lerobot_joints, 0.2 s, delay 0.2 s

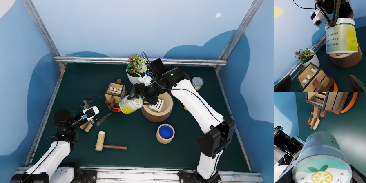R joints 33 108 112 -70 -36 34, 307 17 258, -4 67 -74, 10 -73 -67, 82. L joints 1 60 18 43 54 29, 288 174 231, 61 -79 0, -69 -52 -51, 94. Camera -80 7 901, 56 1 -83, 3 -100 1
{"right_j1.pos": 33.2, "right_j2.pos": 108.1, "right_j3.pos": 112.2, "right_j4.pos": -70.3, "right_j5.pos": -36.1, "right_j6.pos": 34.0, "right_grip.pos": 87, "left_j1.pos": 1.5, "left_j2.pos": 60.0, "left_j3.pos": 18.1, "left_j4.pos": 42.8, "left_j5.pos": 53.7, "left_j6.pos": 29.4, "left_grip.pos": 100}

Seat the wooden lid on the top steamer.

{"right_j1.pos": 33.9, "right_j2.pos": 96.0, "right_j3.pos": 100.1, "right_j4.pos": -73.4, "right_j5.pos": -30.3, "right_j6.pos": 30.0, "right_grip.pos": 43, "left_j1.pos": 11.2, "left_j2.pos": 49.8, "left_j3.pos": 16.6, "left_j4.pos": 17.6, "left_j5.pos": 54.5, "left_j6.pos": 33.6, "left_grip.pos": 98}
